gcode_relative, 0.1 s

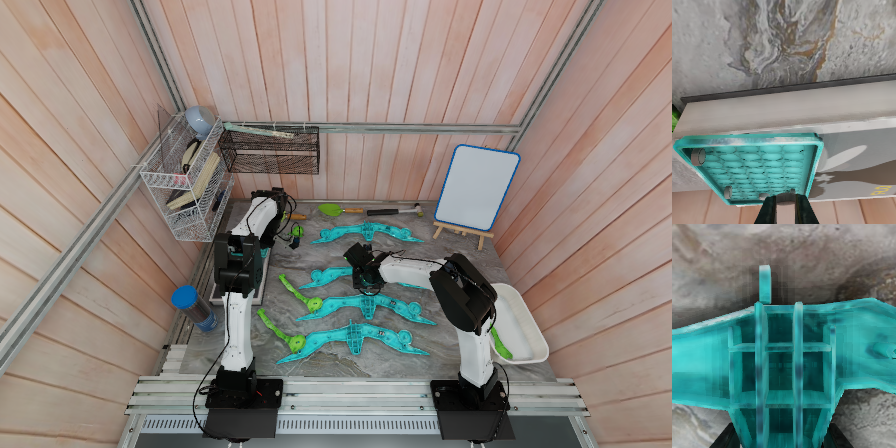R 349 -46 17, 39 -1 -92, 0 -100 1, 43. L 445 323 90, 2 37 -93, -99 10 2, 10. Camera -128 67 886, 65 -1 -76, 0 -100 1

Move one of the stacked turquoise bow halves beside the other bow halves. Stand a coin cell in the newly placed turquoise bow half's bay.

T1 G91 G1 X-0.1 Y-0.5 Z0.0 A0.1 B0.0 C0.0 S57.2
T2 G91 G1 X0.3 Y-0.4 Z0.7 A-0.2 B-0.2 C0.0 S5.8
